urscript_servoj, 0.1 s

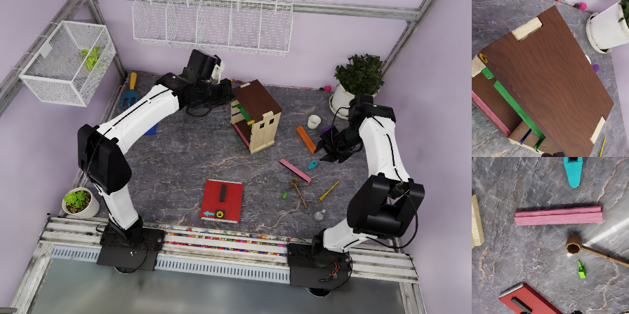R joints -6 90 80 -77 -20 39, 293 -281 172, 10 33 -94, -71 -64 -30, 24. L joints -29 103 98 -37 15 -38, 421 19 265, 50 -59 -64, -15 -78 60, 0. Camera -160 -30 888, 50 3 -87, 10 -100 2
servoj([-0.1127, 1.5674, 1.4035, -1.3477, -0.3471, 0.6887]) # right
rq_move(187) # right
servoj([-0.5102, 1.7892, 1.7097, -0.6394, 0.2596, -0.6655]) # left
rq_move(255) # left

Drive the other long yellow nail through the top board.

servoj([-0.1922, 1.6439, 1.4260, -1.4472, -0.2872, 0.5289]) # right
rq_move(189) # right
